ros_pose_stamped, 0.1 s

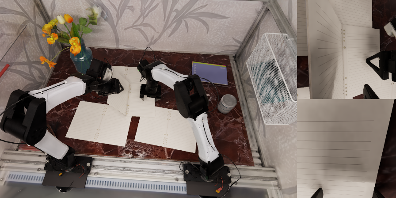R 365 -31 16, -1 7 -100, 2 -100 -7, 64. L 347 130 114, 43 -41 -81, -2 -90 44, 50. Camera -162 -43 860, 53 2 -85, 6 -100 2
right_pose: {position: {x: 0.3652, y: -0.0307, z: 0.0156}, orientation: {x: -0.999, y: -0.010, z: 0.006, w: 0.036}}
right_gripper: {position: 0.0641}
left_pose: {position: {x: 0.3474, y: 0.1297, z: 0.1135}, orientation: {x: 0.949, y: 0.043, z: 0.216, w: 0.224}}
left_gripper: {position: 0.0500}

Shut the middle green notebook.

right_pose: {position: {x: 0.3669, y: -0.0420, z: 0.0211}, orientation: {x: -0.997, y: -0.010, z: 0.009, w: 0.071}}
right_gripper: {position: 0.0637}
left_pose: {position: {x: 0.3592, y: 0.1539, z: 0.1130}, orientation: {x: 0.934, y: 0.066, z: 0.240, w: 0.257}}
left_gripper: {position: 0.0402}
